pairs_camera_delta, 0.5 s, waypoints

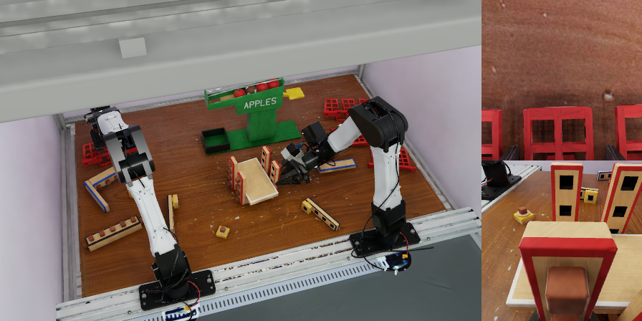R 113 57 1449, -88 46 -7, -41 -69 60, 31. L -443 -61 1565, -22 24 94, 91 -29 29, 59. Camera 1164, 1 -67 -74

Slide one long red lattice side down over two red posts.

R: position x=+1 y=+1 z=-1 rotation rx=-0.6 ry=+0.0 rz=+0.0 grip=-31 | L: position x=-3 y=-4 z=+0 rotation rx=+0.9 ry=-0.5 rz=-0.8 grip=+1
